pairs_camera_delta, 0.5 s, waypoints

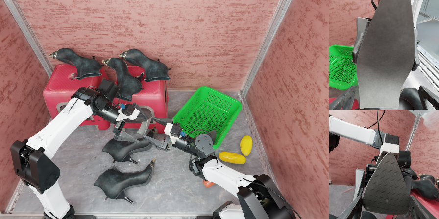R -50 65 677, -91 -41 -5, 37 -87 33, 65. L -88 73 714, 87 47 16, -34 80 -50, 94. Camera 891, 1 -63 -78

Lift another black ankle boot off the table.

R: position x=+0 y=+0 z=+0 rotation rx=-0.1 ry=+0.0 rz=+0.0 grip=-5 | L: position x=-84 y=-55 z=+14 rotation rx=-8.9 ry=-8.0 rz=-13.7 grip=-1
